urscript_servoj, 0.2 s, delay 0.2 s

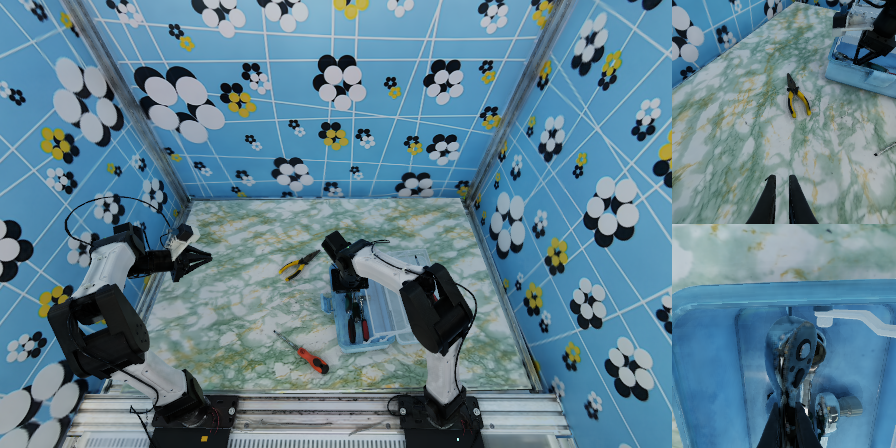R joints 37 110 78 -49 5 30, 323 -82 56, 18 2 -98, 10 -100 0, 10. L joints 28 95 74 -63 60 84, 342 314 195, 42 -75 -51, -86 -50 2, 11. Camera -114 -53 901, 63 1 -77, 1 -100 -1
servoj([0.6453, 1.9249, 1.3692, -0.8504, 0.0869, 0.5255]) # right
rq_move(227) # right
servoj([0.4813, 1.6634, 1.2864, -1.1045, 1.0419, 1.4603]) # left
rq_move(225) # left

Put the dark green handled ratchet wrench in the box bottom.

servoj([0.6618, 1.9121, 1.4131, -0.9183, 0.0351, 0.5274]) # right
rq_move(255) # right
rq_move(226) # left
